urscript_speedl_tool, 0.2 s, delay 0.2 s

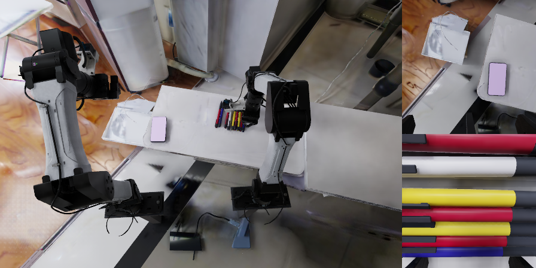R 194 827 506, 0 100 0, 18 0 98, 74. L -306 537 423, -1 88 47, 100 -2 4, 94. Camera 841, -1 89 46, 100 1 0

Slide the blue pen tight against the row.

speedl(in_tool([0.023, 0.000, -0.002, 0.00, 0.00, 0.00]), a=5) # right
rq_move(53) # right
speedl(in_tool([0.000, 0.000, 0.000, 0.00, 0.00, 0.00]), a=5) # left
rq_move(0) # left
